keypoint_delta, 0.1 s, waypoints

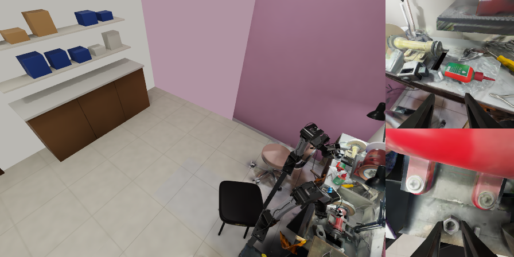R 901 1330 524, 32 93 -16, -45 0 -89, 35. L 1208 1252 996, 82 47 -33, -41 7 -91, 51. Camera 1348, 0 68 73, 100 0 0

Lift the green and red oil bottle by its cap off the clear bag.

R503487502497501496502501504 L503501476505505513485524511
